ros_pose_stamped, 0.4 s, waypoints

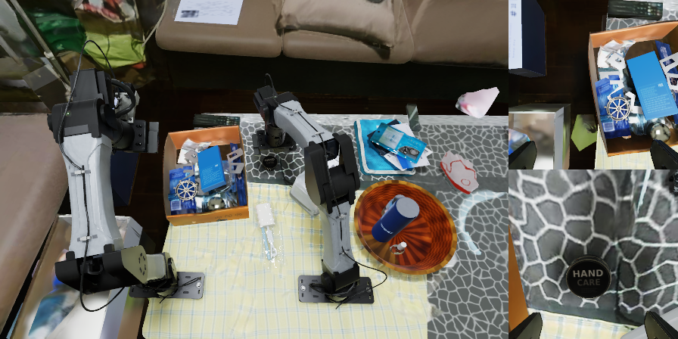R 399 -58 81, 11 1 -99, 14 -99 0, 82. L 269 274 307, 48 1 -88, 1 -100 0, 92. Camera -162 -22 899, 52 2 -86, 3 -100 -1
right_pose: {position: {x: 0.3993, y: -0.0584, z: 0.0806}, orientation: {x: -0.996, y: -0.072, z: -0.058, w: 0.003}}
right_gripper: {position: 0.0824}
left_pose: {position: {x: 0.2694, y: 0.2742, z: 0.3071}, orientation: {x: -0.969, y: -0.005, z: -0.246, w: 0.003}}
left_gripper: {position: 0.0922}

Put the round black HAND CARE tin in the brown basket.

right_pose: {position: {x: 0.4010, y: -0.0524, z: 0.0405}, orientation: {x: -0.996, y: -0.073, z: -0.054, w: 0.003}}
right_gripper: {position: 0.0819}
